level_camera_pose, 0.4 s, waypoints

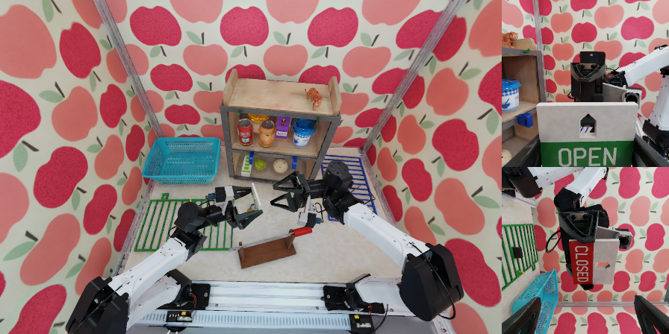R 78 548 323, -99 0 -17, 0 -100 0, 93. L 12 546 304, 95 -22 24, 25 2 -97, 76. Camera 867, 0 78 62, 100 0 0
R519637331401500483500400500093 L503637326595478524525502403076

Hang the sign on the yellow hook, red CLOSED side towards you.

R510635329402500479500400500093 L503637325595478520521502402036
